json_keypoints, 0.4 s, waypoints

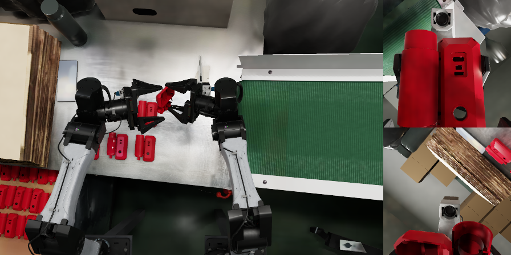R 483 -16 228, 29 93 -23, -75 7 -66, 71. L 452 8 270, 19 -95 -23, 77 0 64, 94. Camera 286 -92 1083, 12 1 -99, 0 -100 -1
{"right": {"points": [447.9, -127.8, 256.0, 516.5, -19.5, 258.4, 448.7, -13.2, 198.5]}, "left": {"points": [428.4, 122.6, 298.0, 495.2, 8.2, 306.9, 408.1, 8.2, 233.7]}}

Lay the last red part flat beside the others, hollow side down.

{"right": {"points": [447.9, -127.8, 256.0, 512.3, -19.0, 254.8, 452.8, -13.5, 202.2]}, "left": {"points": [434.3, 111.8, 286.6, 505.5, -0.2, 293.1, 417.4, -2.1, 220.2]}}
